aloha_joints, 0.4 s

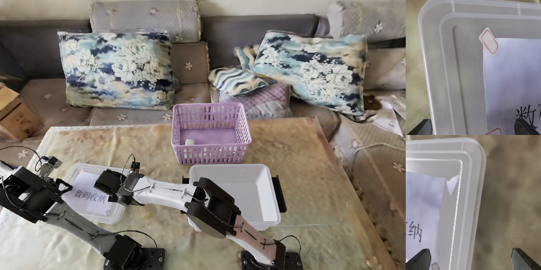R joints 72 134 113 -42 13 71, 208 291 59, 35 34 -87, 3 -93 -36, 78. L joints 66 141 118 -81 29 80, 245 579 27, 35 -40 -85, -24 -91 33, 78. Camera -101 -4 819, 62 2 -78, 3 -100 0
[1.151, 2.454, 2.053, -1.418, 0.501, 1.395, 0.85, 1.260, 2.339, 1.971, -0.738, 0.234, 1.245, 0.84]

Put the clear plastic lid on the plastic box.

[1.113, 2.396, 1.939, -1.399, 0.442, 1.347, 0.85, 1.257, 2.338, 1.978, -0.741, 0.222, 1.239, 0.85]
